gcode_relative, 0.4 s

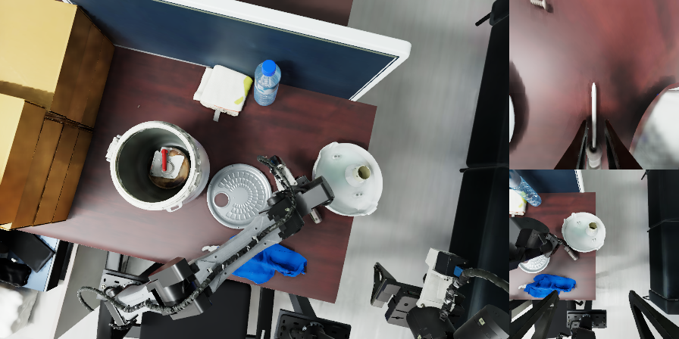R 274 -307 306, 46 1 -89, -1 -100 -2, 93. L 404 -122 21, 35 -16 -92, 65 -67 36, 24. Camera 375 6 836, 6 0 -100, 22 -97 1

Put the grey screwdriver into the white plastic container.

T2 G91 G1 X-0.8 Y-0.2 Z0.5 A0.0 B0.0 C0.0 S24.0
